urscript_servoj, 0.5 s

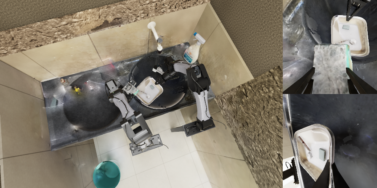R joints 5 140 90 -43 -45 -18, 402 -34 -43, -9 71 -70, 32 -64 -70, 4. L joints 13 102 64 -39 28 67, 363 197 68, 30 -40 -87, -84 -54 -4, 67. Camera 69 201 1025, 26 -9 -96, -31 -95 0
servoj([0.0805, 2.4432, 1.5673, -0.7441, -0.7827, -0.3214]) # right
rq_move(244) # right
servoj([0.2252, 1.7727, 1.1235, -0.6805, 0.4862, 1.1690]) # left
rq_move(69) # left

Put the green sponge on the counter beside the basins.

servoj([0.0208, 2.4269, 1.5950, -0.7961, -0.7781, -0.3307]) # right
rq_move(255) # right
servoj([0.2529, 2.0612, 1.4252, -0.7133, 0.6071, 1.1856]) # left
rq_move(102) # left
